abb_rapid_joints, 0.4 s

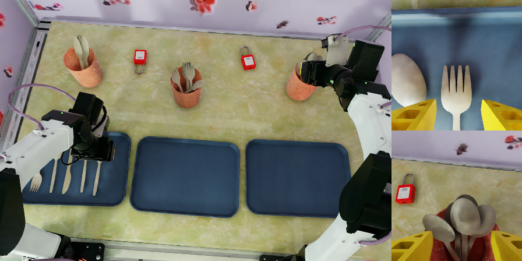R joints -7 114 88 -18 -18 -12, 543 -339 144, 72 20 -67, 21 -98 -7, 52. L joints -10 97 55 -47 0 -9, 275 261 25, 1 -1 -100, 1 -100 1, 39. Camera 57 -23 879, 34 1 -94, 7 -100 1
T_ROB_R: MoveAbsJ [-7.4,114.5,88.5,-18.3,-18.1,-11.8], vmax, fine, tool0;
T_ROB_R: g_MoveTo 52.1;
T_ROB_L: MoveAbsJ [-10.0,97.2,54.9,-46.6,0.3,-9.3], vmax, fine, tool0;
T_ROB_L: g_MoveTo 39.4;

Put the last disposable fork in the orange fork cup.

T_ROB_R: MoveAbsJ [-8.2,101.9,80.2,-20.6,-17.1,-12.2], vmax, fine, tool0;
T_ROB_R: g_MoveTo 52.6;
T_ROB_L: MoveAbsJ [-9.2,100.1,54.3,-43.6,0.5,-8.7], vmax, fine, tool0;
T_ROB_L: g_MoveTo 40.0;
